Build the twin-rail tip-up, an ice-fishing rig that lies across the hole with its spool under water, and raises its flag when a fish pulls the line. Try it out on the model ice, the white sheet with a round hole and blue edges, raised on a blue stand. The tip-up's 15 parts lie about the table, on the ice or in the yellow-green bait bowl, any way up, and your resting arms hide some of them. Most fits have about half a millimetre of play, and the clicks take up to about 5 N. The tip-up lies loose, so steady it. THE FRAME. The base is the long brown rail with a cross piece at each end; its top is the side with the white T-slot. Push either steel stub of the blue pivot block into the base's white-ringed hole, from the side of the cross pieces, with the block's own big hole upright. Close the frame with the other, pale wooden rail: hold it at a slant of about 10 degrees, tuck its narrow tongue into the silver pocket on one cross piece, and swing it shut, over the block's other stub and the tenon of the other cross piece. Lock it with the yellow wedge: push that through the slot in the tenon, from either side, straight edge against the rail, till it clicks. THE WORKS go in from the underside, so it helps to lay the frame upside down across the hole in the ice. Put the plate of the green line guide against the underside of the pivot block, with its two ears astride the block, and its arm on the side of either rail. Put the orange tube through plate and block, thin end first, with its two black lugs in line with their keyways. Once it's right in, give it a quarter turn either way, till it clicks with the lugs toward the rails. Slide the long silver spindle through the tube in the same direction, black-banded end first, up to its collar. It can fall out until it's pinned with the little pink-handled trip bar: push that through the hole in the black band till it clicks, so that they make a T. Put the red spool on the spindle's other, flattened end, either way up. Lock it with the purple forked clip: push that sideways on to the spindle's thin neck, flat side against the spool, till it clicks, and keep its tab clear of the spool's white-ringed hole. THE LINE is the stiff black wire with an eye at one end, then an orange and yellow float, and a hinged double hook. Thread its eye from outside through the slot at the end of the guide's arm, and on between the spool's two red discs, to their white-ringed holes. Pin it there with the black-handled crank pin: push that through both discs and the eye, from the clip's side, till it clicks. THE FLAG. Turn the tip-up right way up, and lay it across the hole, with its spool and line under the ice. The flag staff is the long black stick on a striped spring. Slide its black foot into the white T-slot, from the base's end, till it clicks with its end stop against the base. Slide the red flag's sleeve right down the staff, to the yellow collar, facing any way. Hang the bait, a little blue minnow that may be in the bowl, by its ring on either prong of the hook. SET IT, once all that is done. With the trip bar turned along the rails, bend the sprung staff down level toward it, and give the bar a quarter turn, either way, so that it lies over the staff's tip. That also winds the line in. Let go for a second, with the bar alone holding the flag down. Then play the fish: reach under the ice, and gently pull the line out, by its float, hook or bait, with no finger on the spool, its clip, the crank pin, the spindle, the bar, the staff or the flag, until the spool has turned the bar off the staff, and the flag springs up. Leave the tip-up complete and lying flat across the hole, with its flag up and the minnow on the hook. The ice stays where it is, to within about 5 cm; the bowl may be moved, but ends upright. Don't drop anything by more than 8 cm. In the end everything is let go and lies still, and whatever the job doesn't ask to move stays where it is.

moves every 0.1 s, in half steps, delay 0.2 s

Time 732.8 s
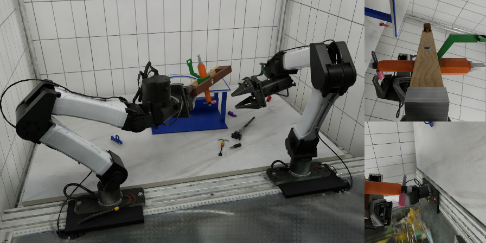C529 R545622510408536483535593507049 L508603491552501585478404515024

R556538478516468473508
R563540475517464471505
R567540474517460469508
R570540471517458469506
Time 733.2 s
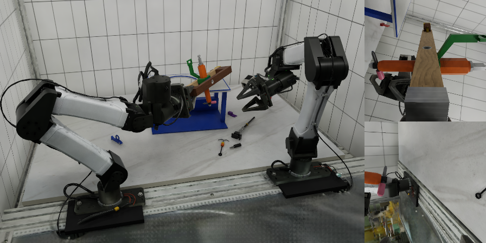C529 R552627512415548479544587523059 L508603491552501585478404515024

R573540469517458469508
R573540469515458469506
R574538472514458466508
R574538473514458466505
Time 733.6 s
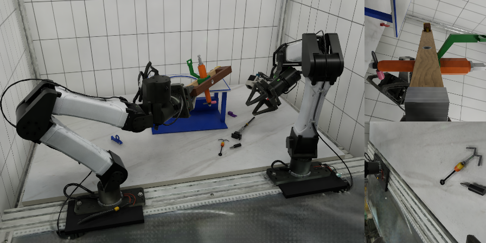C529 R560632512425562475549576542068 L508603491552501585478404515024

R574538473514458466508
R576538474513460468506
R575538476513460468507 L507494487503500505490
R576538480515460469505 L515488477504500511490
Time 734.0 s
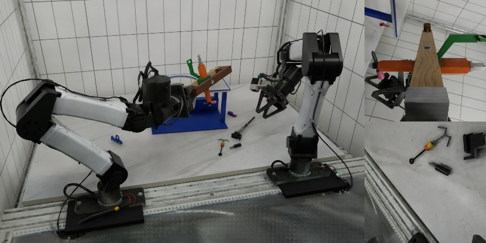C529 R572638512443578473551559563079 L508603491552501585478404515024

R574538482518460467500 L523480460506500518490
R574538480520460468500 L523478454508496526490
R575540478520462468500 L519486443510492537490
R575540478518462467500 L514496438512490546490
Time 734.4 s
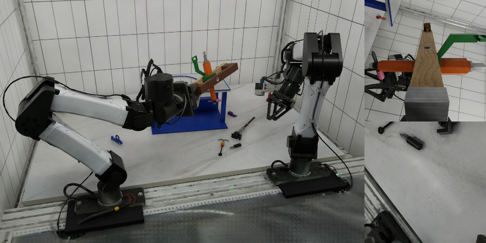C529 R582643513460589477546541579083 L514597485556498583479403512024

R554532479510472476500 L501512461509488541490
R553532481510470476500 L497524469510488547490
R558534480510470474500 L496532470513488552490
R566538480512468472500 L505546470515494559490
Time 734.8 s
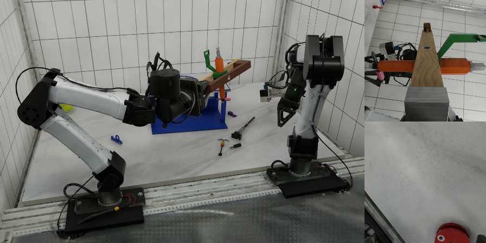C529 R591647514475596485538524589083 L518592475557500582490401507024

R569536483515466471500 L512558472517502561490
R563534483514466472500 L515582499514504565490
R557532484512468474500 L516598520512504564490
R547528484507474477500 L514608536507508561490
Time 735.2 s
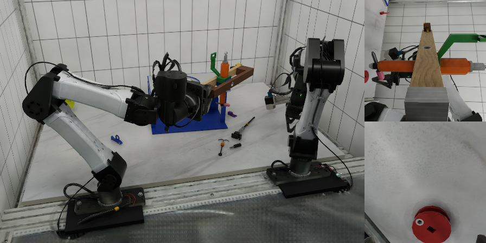C529 R600651514489599495527508596083 L521595469557505582509400501024

R538524484504478482500 L515614544502512556490
R528522484499484485500 L510612537499514549490
R517518479496490491500 L508616539498518547490
R507514477491494494500 L507614543499522543490
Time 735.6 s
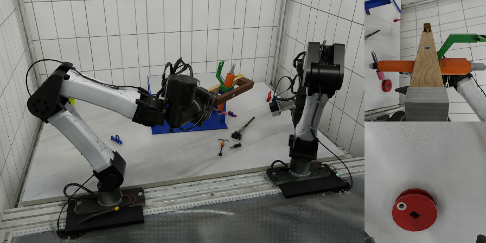C529 R606654515498600503516497599083 L524605477557514581527404498024

R504512474490498498500 L502596537498518534490
R502512472488500497500 L499586541502522529490
R500514471488500499500 L501574541505526524490
R500514471488500499500 L499560533504522517490
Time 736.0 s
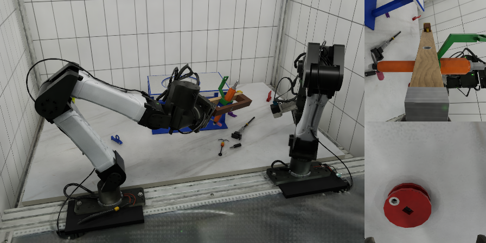C529 R607654516500600505514495599083 L524617485559525577542409497024

R498512471488500499500 L496552528507520516490
R499514469488500499500 L495542521510522512490
R499512469488502499500 L495536521510522510490
R499514469488502499500 L487536522510516510490
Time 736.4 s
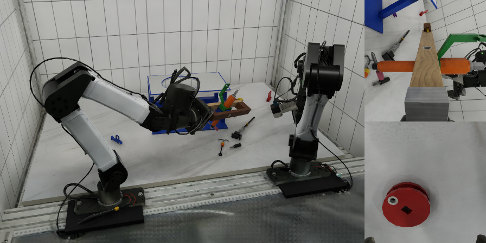C529 R608654516500600505513495599083 L524624492564527572547412492024

R499512469488502499500 L489530514508516508490
R499514469486502499500 L490526508506516508490
R499514469486502499500 L490524506507512506490
R499514469486502499500 L491524504507512506490
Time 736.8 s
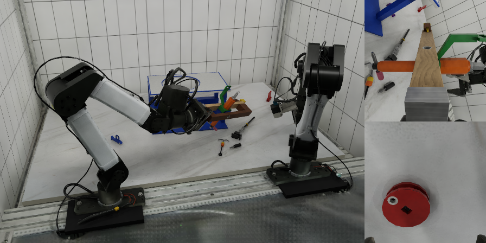C529 R608654516500600505513495599083 L522627496567527569549414486024

R499514469488502499500 L489526504507510506490
R499514469488502499500 L485528505507510506490
R498510473488502499500 L485524505505508505490
R499508477490502500500 L488520499503506505490
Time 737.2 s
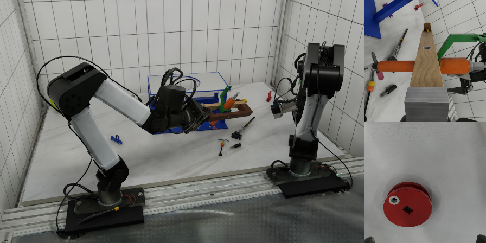C529 R608655515501600504513496599083 L521628498569526567549415482024

R499506477490502500500 L493518494503504505490
R499506477490502500500 L494516492
R497506477490502500500 L494518492
R497506479490502500500 L494518492
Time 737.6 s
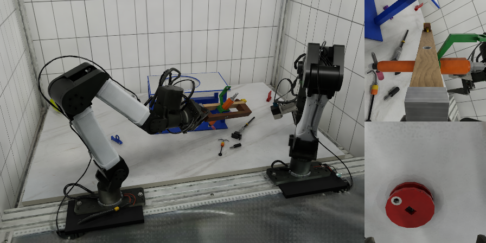C529 R608655515501600504513496599083 L521628499570525567550416480024

R497506477489502502500 L491518494
R499506477489502502500 L491520494
R499506477489502502500 L492520492
R497506479489502502500 L491520494
R497506479489502502500 L491520494
R497506479489502502500 L491520494
R497506479489502502500 L491520494
R497506479489502502500 L491520494
R497506479492500500500 L491520494
R498506483492500500500 L491520494
R499506487 L491520494
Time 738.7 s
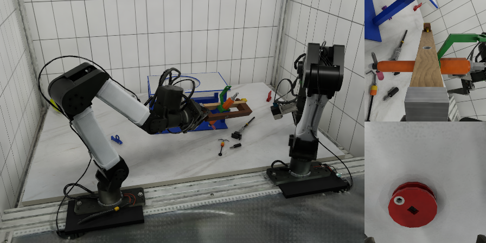C529 R608655514501600502513498599083 L521628499570525567550416479024

R500504490 L493518494
R500504492 L495510497
R500504492
R499504494
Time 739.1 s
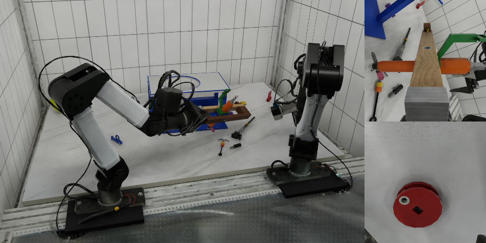C529 R607655513501600501513499599083 L520630498570527566551417479024

R499504494
R499504494
R499504494
R499504494
R499504494
R499504494
R499504496
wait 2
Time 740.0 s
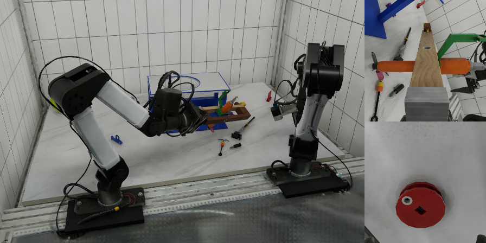C529 R607655512501600500513500599083 L520630498570527566551417479024

hold
R500520500
R500536498
R502544502
R504538511506502499500
R506522520511502498500
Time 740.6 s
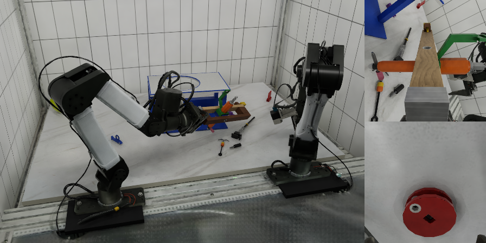C529 R607660509500600495513505599083 L520630498570527566551417479024

R505516522511500498500
R506514520509500498500
R504518517506500499500
R503518515506502499500
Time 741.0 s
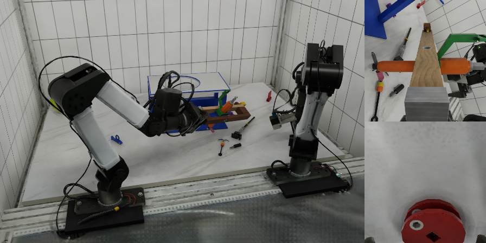C529 R607663510500600496513503599083 L520630498570527566551417479024

R505514515506502499500
R505512515508500500500
R505514515508500500500
R503512513506500499500
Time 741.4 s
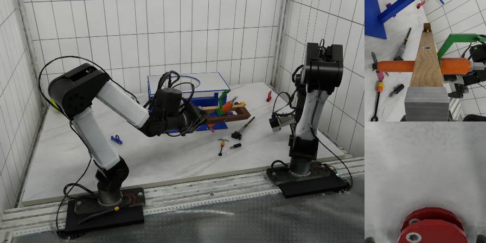C529 R607666510500600496513503599083 L520630498570527566551417479024

R501506513506500499500
R503500515506500499500
R501500513506500499500
R501500513
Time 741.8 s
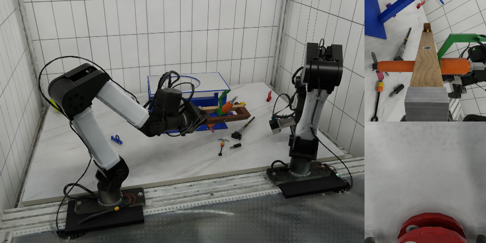C529 R607668510500600497514503599083 L520630498570527566551417479024

R501500513
R502498511
R502498511
R502498511
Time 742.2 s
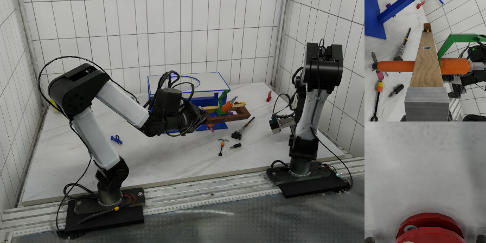C529 R607668510500600497514503599083 L520630498570526566551417479024

R500500510
R502500511
R502500511
R502498511
R500498510
R500498510
R502500511
R502498511
R502498511
R502498511
R502498511
R500498510
R500500510
R502498511
R502498511
R502500511
R500498510
R502498511
R502500511
R502500511
R500498510
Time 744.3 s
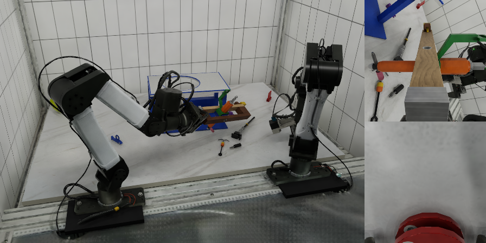C529 R607668510500600497514503599083 L520630498570526566551417479024

R500498510
R502498511
R502498511
R502498511
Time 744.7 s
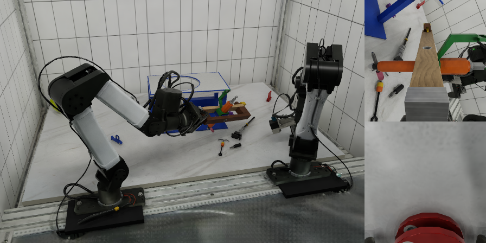C529 R607668510500600497514503599083 L520630498570526566551417479024

R500498510
R501498506502500500460
R502498500500500500460
R502498500500500500460
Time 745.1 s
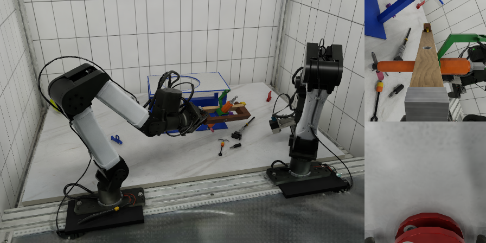C529 R607668510500600497514503599064 L520630498570526566551417479024

R502498502500500500460
R502498502500500500460
R502498502500500500460
hold
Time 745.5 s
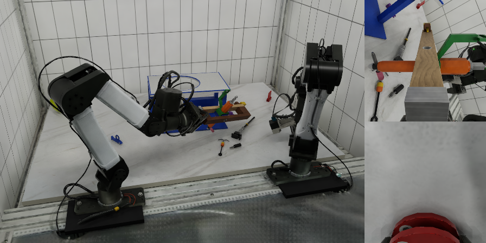C529 R607668510500600497514503599054 L520630498570526566551417479024

R502476502
R502456502
R494428517504500501490
R489410532510498500490
R471396545514498501490
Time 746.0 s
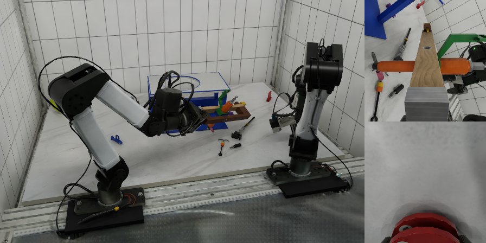C529 R607664511500600496514504599054 L520630498570526566551417479024

R457390548516496504490
R441388544517496508490
R434386540518498512490
R426384528517500516490
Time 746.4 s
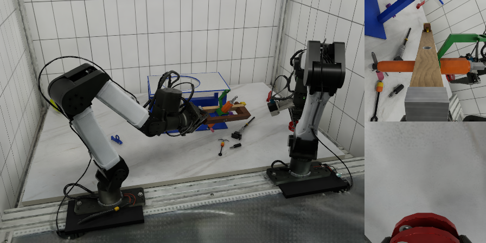C529 R604650518501600503510497599054 L520630498570526566551417479024

R421382521516500518490
R416382510516500520490
R414382499516500520490
R405390485515498524490
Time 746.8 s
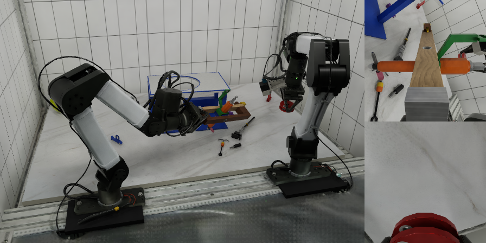C529 R593630526496599513506487599054 L520630498570526566551417479024

R399396473514498528490
R401420466514496530490
R404436462513496532490
R412452464511498531490
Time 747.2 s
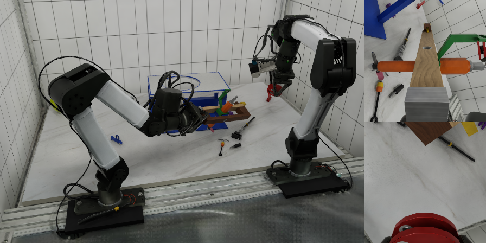C529 R581617524489598519503482598054 L520630498570526566551417479024

R412458464511496535490
R411462466512496538490
R416466471512496538490
R424474473509496535490
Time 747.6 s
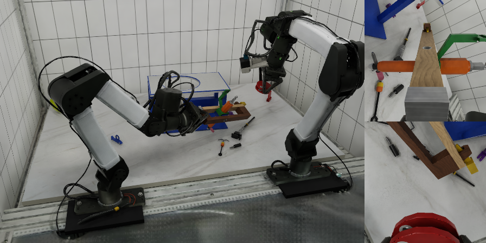C529 R568612517478596519500480598054 L520630498570526566551417479024

R433478479507498532490
R438478484506498530490
R445478488508498528490
R453476491508498526490
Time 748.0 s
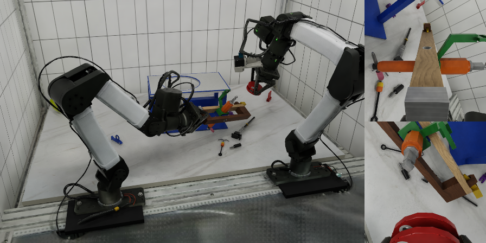C529 R559611510467592519499480598054 L520630498570526566551417479024

R459476493507498524490
R462476494507496524490
R462476494507496524490
R462478494507496522490
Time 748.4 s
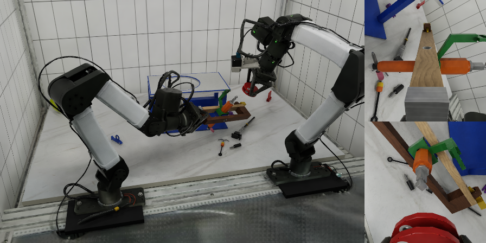C529 R556611508462591518499480598054 L520630498570526566551417479024

R461476491507494522490
R466476496508496520490
R471478502506498520490
R474478505506498518490
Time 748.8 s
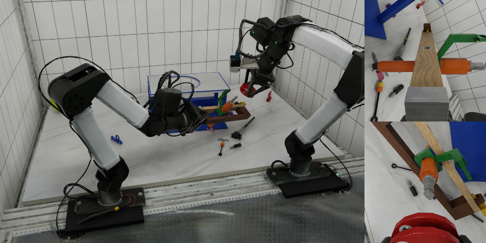C529 R553610506459590518498480598054 L520630498570526566551417479024

R476478505507498516490
R478478505509498516490
R478478505509498516490
R478478505509498516490
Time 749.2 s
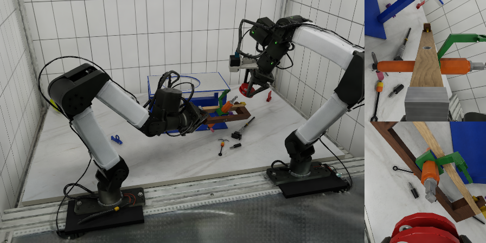C529 R553610505458589518499480598054 L520630498570526566551417479024

R478478505509498516490
R478480505507496516490
R478480505507496516490
R478480505509496516490
R478480505509496514490
R478480505509498514490
R478478505509498514490
R478478505509498514490
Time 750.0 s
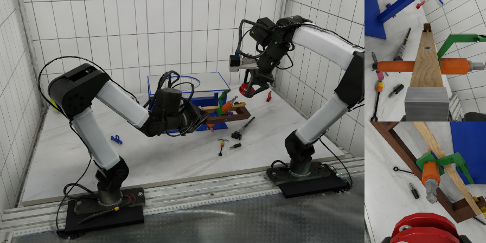C529 R553610505458589517499481598054 L520630498570526566551417479024

R480478508509498514490
R480478508509498514490
R480478508509498514490
R480478508509498514490
R480478508509498514490
R480478508509498514490
R482480506507498514490
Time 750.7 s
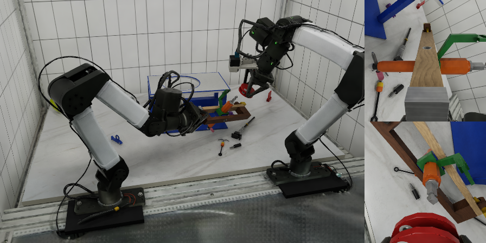C529 R553610505458589517499481598054 L520630498570526566551417479024

R485484503506498512490
R489490502503498507490
R494494501
R494496501
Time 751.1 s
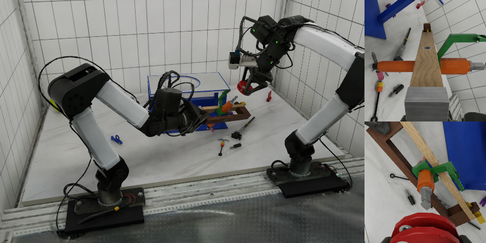C529 R551608506454586520500477597054 L520630498570526566551417479024

R496496501
R493504503
R491508504499496504490
R488514506
R488514508499496504490
R488516508501496504490
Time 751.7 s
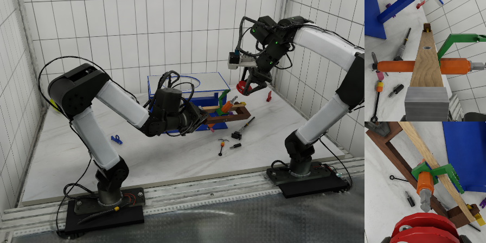C529 R550609506453586519499478598054 L520630498570526566551417479024

R490516510501496504490
R490512508501496504490
R492502506503496505490
R494498507
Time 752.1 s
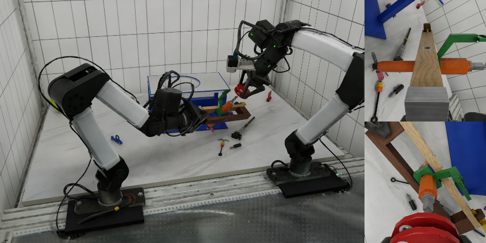C529 R549612506452586517498479598054 L520630498570526566551417479024

R497498505
R499500504
hold
hold
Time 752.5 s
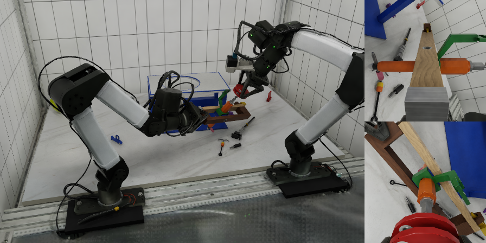C529 R548612507451585518498478598054 L520630498570526566551417479024

hold
hold
hold
hold
hold
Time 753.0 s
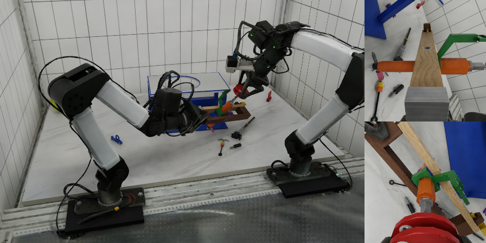C529 R548612507450585518498478598054 L520630498570526566551417479024

hold
hold
hold
R498506502
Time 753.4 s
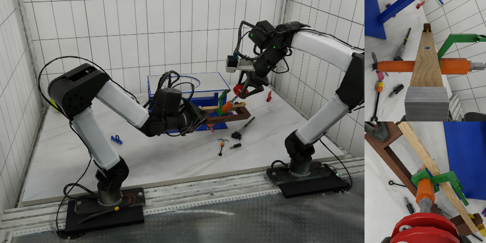C529 R548612507450585518497478597054 L520630498570526566551417479024

R495510503
R493514505
R491512504
R491508504
R495502505
R495500503
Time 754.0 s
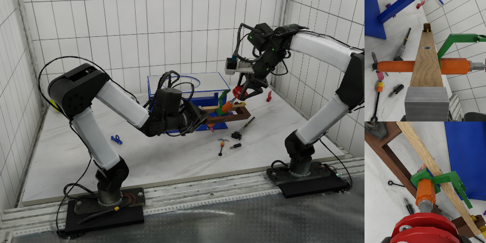C529 R548614508450585518497478597054 L520630498570526566551417479024

hold
hold
hold
hold
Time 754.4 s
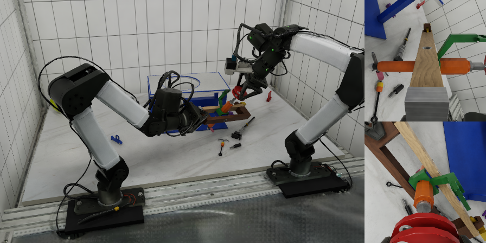C529 R547614508449584518497477597054 L520630498570526566551417479024

hold
hold
hold
hold
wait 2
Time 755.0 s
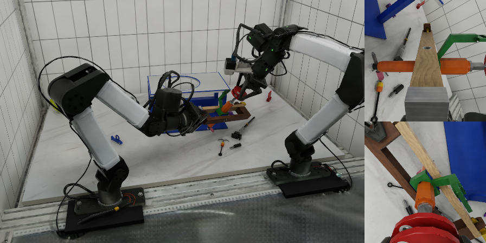C529 R547614508450585518498478598054 L520630498570526566551417479024

hold
R498504502
R494510501
R491514502
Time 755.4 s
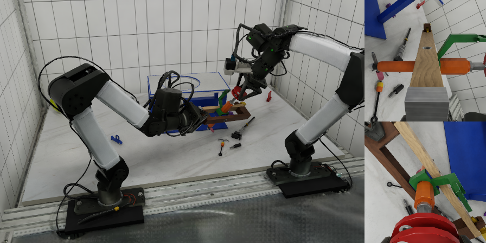C529 R547615508450585518498478597054 L520630498570526566551417479024

R493518503
R497512503
R498508502
R500506502
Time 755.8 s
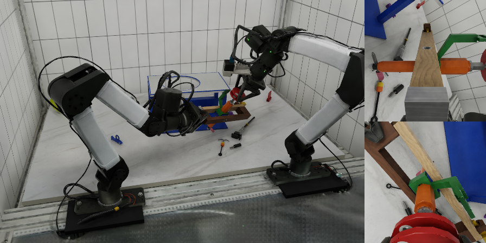C529 R546616508450585518498477597054 L520630498570526566551417479024

R500506500
R500506500
R500506500
R500504500
R500504500
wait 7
R498506502
R495512503496498499490
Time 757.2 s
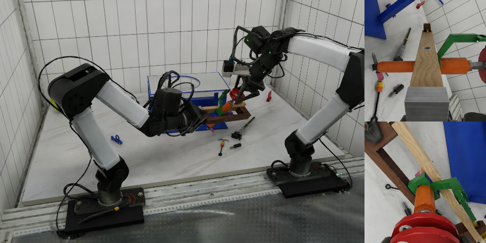C529 R546617508450585519498477597054 L520630498570526566551417479024

R495512503
R493510505
R491510504497498503490
R493508503
R491512502
